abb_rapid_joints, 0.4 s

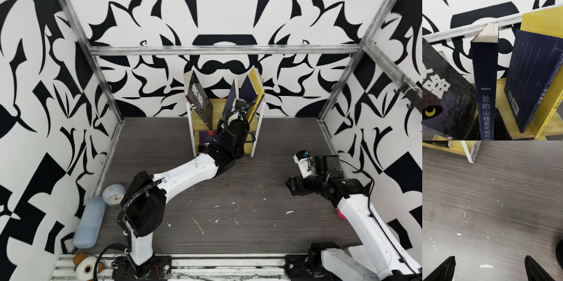R joints 3 57 46 -45 -7 -10, 263 -269 152, 53 15 -83, 26 -96 0, 77. L joints -49 107 88 12 -48 7, 450 -11 330, 100 0 -8, -2 -98 -20, 7. Camera -120 67 891, 62 -1 -78, -1 -100 0
T_ROB_R: MoveAbsJ [3.5,57.0,46.1,-45.3,-6.8,-9.7], vmax, fine, tool0;
T_ROB_R: g_MoveTo 76.6;
T_ROB_L: MoveAbsJ [-49.0,106.7,88.5,12.1,-48.2,7.2], vmax, fine, tool0;
T_ROB_L: g_MoveTo 7.3;

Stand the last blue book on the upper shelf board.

T_ROB_R: MoveAbsJ [3.4,57.2,45.9,-44.5,-7.2,-9.8], vmax, fine, tool0;
T_ROB_R: g_MoveTo 75.6;
T_ROB_L: MoveAbsJ [-48.8,107.3,88.6,12.4,-48.8,7.4], vmax, fine, tool0;
T_ROB_L: g_MoveTo 0.0;
